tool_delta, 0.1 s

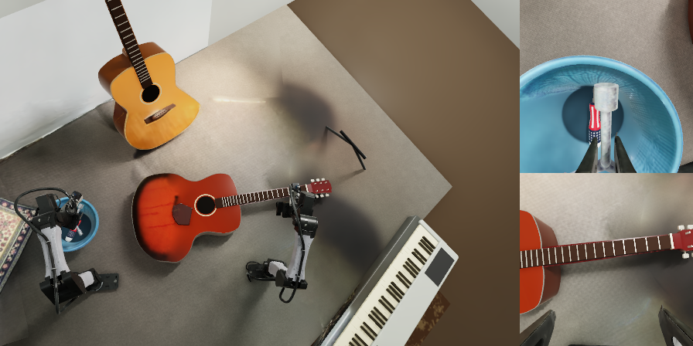R 420 1348 298, -4 87 49, 100 0 8, 92. L -479 1507 236, 12 96 26, 94 -3 -33, 14. Camera 1664, 20 93 30, 98 -21 0

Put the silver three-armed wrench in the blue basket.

R500500500500500500500 L497491489502505500486
